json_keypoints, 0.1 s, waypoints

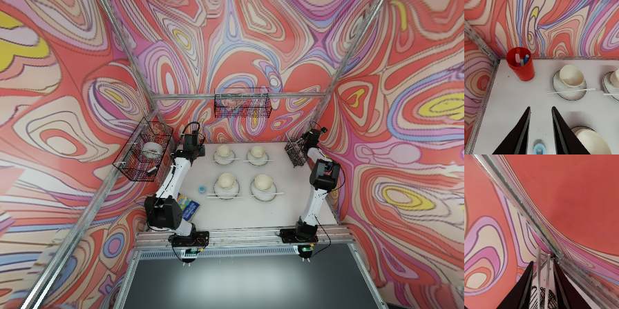R 620 -536 212, 83 -51 -24, -56 -68 -48, 29. L 447 271 264, 77 0 -64, 1 -100 0, 30. Camera -125 76 882, 64 -2 -76, -3 -100 0
{"right": {"points": [520.9, -474.7, 241.0, 633.7, -519.2, 224.2, 606.4, -552.4, 200.4]}, "left": {"points": [354.7, 270.1, 341.2, 447.2, 245.6, 264.6, 446.7, 295.8, 264.4]}}

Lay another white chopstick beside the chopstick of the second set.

{"right": {"points": [520.8, -475.8, 233.5, 633.3, -520.6, 214.6, 604.9, -553.8, 190.4]}, "left": {"points": [355.1, 270.3, 341.3, 447.2, 246.1, 264.3, 447.0, 295.8, 264.3]}}
